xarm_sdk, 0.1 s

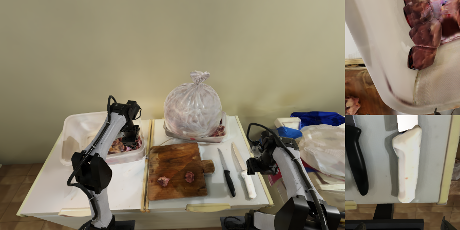R 200 -366 152, 1 -1 -100, -2 -100 1, 64. L 364 211 190, 1 -1 -100, 100 -7 1, 52. Camera -89 6 886, 68 0 -74, -3 -100 -3
right.set_servo_cartesian([199.9, -366.2, 151.8, 179.7, -0.5, -1.3])
right.set_gripper_position(590)
left.set_servo_cartesian([363.7, 211.0, 190.1, 179.4, 0.6, 86.1])
left.set_gripper_position(480)

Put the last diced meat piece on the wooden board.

right.set_servo_cartesian([199.9, -366.2, 151.7, 179.7, -0.5, -1.3])
left.set_servo_cartesian([385.4, 249.8, 182.1, 179.8, 0.7, 91.7])
left.set_gripper_position(487)
